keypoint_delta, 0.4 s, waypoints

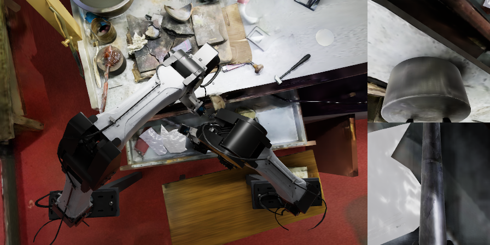R 36 928 75, -52 79 33, 42 -9 90, 22. L -47 700 197, -28 94 20, -65 -3 -76, 25. Camera 753, 0 99 12, 100 0 0

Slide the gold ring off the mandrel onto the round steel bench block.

R498503502493503484507501513 L500502501494501492513500515
